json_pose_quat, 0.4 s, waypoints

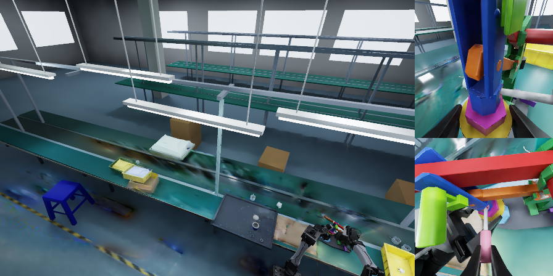R 343 -157 189, 67 20 -72, -20 -88 -43, 13. L 416 -146 129, 48 -87 -12, -88 -48 -4, 61. Camera -861 589 1754, 80 25 -54, 30 -95 0
{"right": {"position": [0.343, -0.157, 0.189], "rotation": [0.175, -0.911, 0.172, -0.332], "gripper": 0.013}, "left": {"position": [0.416, -0.146, 0.129], "rotation": [0.326, 0.637, -0.394, 0.576], "gripper": 0.061}}

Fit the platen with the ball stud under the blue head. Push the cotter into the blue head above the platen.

{"right": {"position": [0.345, -0.157, 0.188], "rotation": [0.179, -0.909, 0.185, -0.327], "gripper": 0.000}, "left": {"gripper": 0.020}}
